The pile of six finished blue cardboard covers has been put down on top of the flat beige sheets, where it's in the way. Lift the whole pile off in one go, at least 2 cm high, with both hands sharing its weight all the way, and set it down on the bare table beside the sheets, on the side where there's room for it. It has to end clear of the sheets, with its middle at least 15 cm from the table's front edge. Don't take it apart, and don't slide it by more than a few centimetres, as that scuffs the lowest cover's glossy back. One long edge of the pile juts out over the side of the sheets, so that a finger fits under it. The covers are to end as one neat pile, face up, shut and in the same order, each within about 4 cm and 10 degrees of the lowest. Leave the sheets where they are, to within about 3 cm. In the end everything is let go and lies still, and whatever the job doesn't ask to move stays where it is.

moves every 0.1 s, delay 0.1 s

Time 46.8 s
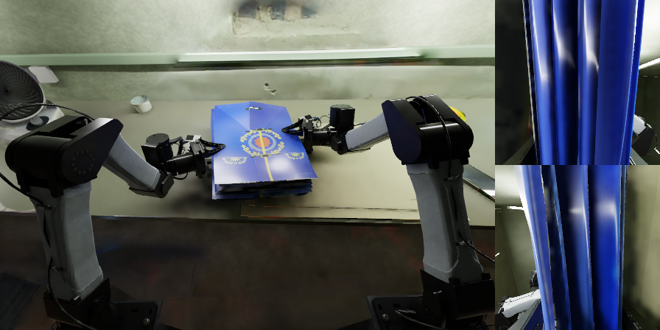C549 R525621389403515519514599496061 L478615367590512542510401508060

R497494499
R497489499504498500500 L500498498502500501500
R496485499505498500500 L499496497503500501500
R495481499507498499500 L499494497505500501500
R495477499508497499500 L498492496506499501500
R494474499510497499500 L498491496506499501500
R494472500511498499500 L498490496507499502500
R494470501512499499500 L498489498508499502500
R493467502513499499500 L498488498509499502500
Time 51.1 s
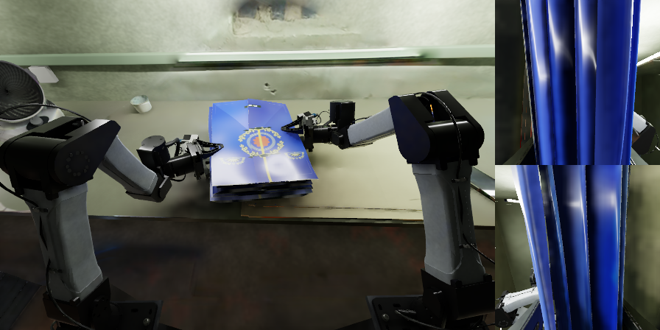C549 R524618386403516516516599498061 L478612364590509543508400503060

R498478503509501499500 L499487500507499500500
R498478503509501499500 L499487500507499500500
R498478503509501499500 L499487500507499500500
R498478503509501499500 L499487500507499500500
R498478503509501499500 L499487500507499500500
R498478503509501499500 L499487500507499500500
R498478503509501499500 L499487500507499500500
R498478503509501499500 L499487500507499500500
R498478503509501499500 L499487500507499500500
R500500500500500500500 L500500500500500500500
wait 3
R498490500 L498490500
R495481500 L496481500
R482474501503500500500 L483474499503500500500
R470465502507499501500 L470469499507499501500
R470464503509500501500 L472471500510499500500
R466465506512500501500 L467473500513499501500
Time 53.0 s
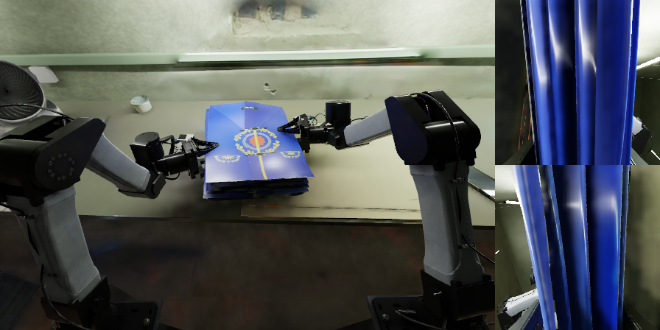C549 R518616385402516513515599492061 L472609364589512544509401509060

R462469507513500501500 L464478500513500501500
R466474506512500500500 L468481498512500501500
R463479507510500500500 L466485497510500501500
R460485507509500500500 L464489495508500501500
R464487508508500501500 L469491495507501502500
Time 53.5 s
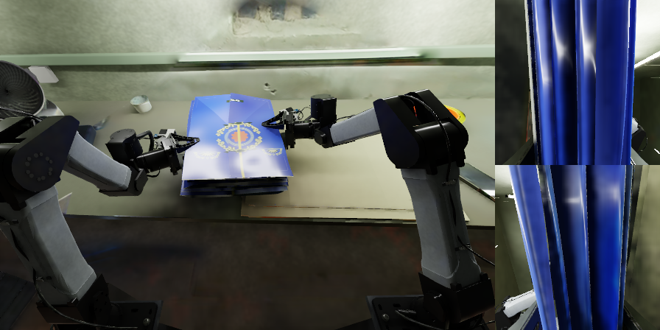C549 R505611385402515513515599499061 L458605365588508546508400501060

R462491507507500500500 L467493495506501502500
R460493508506500500500 L465493495505501501500
R465491509507501500500 L470492495506502501500
R462490509507502500500 L467491496506502501500
R460490510507502500500 L465490497506502501500
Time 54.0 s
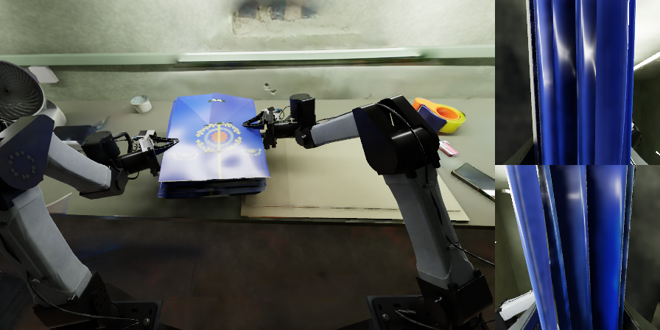C549 R492611385402515511515599499061 L445606364587508549508400502060

R466488511508502500500 L472489497507503501500
R466488511508502500500 L471488497507503501500
R466489511508502500500 L470489497507504501500
R466490511509502501500 L471490496508504502500
R469489510510502501500 L475489495509504502500
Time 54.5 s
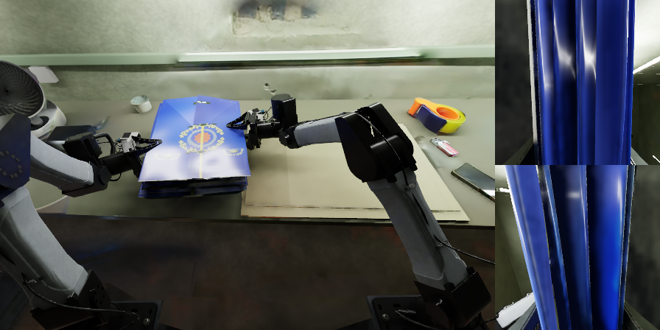C549 R478612386402516509515599496061 L432606364586509550508400505060

R476489510511502501500 L481489495510504502500
R479488511512503501500 L484489496511504502500
R482488511512503501500 L487490496511504501500
R483490511512503500500 L488491496511504501500
R485493511511503500500 L490494496509504500500
